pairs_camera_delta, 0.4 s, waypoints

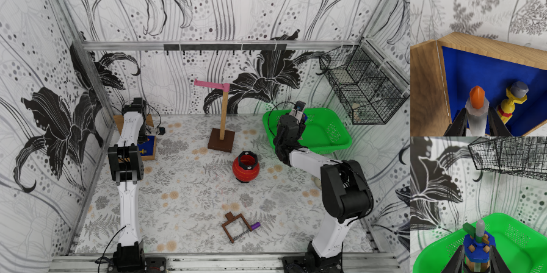R 383 -88 938, 57 -59 57, 82 44 -36, 32. L -315 17 1096, -21 48 85, 18 88 -45, 23. Camera 919, 0 -63 -78

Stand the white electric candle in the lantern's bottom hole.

R: position x=+0 y=+0 z=+0 rotation rx=-0.1 ry=+0.0 rz=+0.0 grip=+1 | L: position x=+65 y=-1 z=-59 rotation rx=-0.1 ry=+12.1 rz=-4.8 grip=-6
